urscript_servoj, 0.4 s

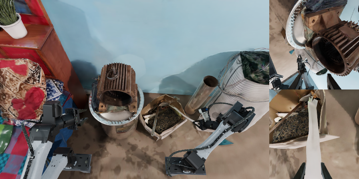R joints -47 144 69 -26 -43 -67, 303 -464 267, 40 56 -72, 38 -82 -43, 25. L joints 0 39 41 -51 31 -99, 200 224 596, 57 -51 -65, 80 15 58, 41. Camera -119 -26 1373, 52 0 -85, 3 -100 1
servoj([-0.8151, 2.5092, 1.2117, -0.4562, -0.7482, -1.1756]) # right
rq_move(185) # right
servoj([0.0086, 0.6742, 0.7174, -0.8987, 0.5383, -1.7352]) # left
rq_move(142) # left

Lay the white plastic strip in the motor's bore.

servoj([-0.8840, 2.2648, 1.0429, -0.4207, -0.7121, -1.5110]) # right
rq_move(217) # right
rq_move(140) # left
